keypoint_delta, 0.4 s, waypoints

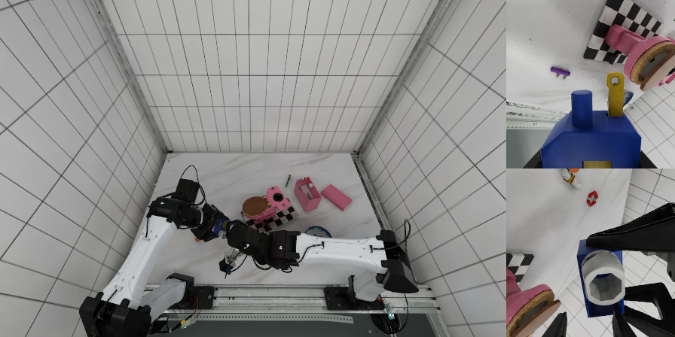R -69 659 294, -52 56 64, -66 -74 12, 39. L -112 679 307, 60 79 14, 49 -50 72, 60. Camera 882, 0 76 64, 100 0 0

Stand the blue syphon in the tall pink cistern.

R531471513507531462523525509 L497502506468529479508486538
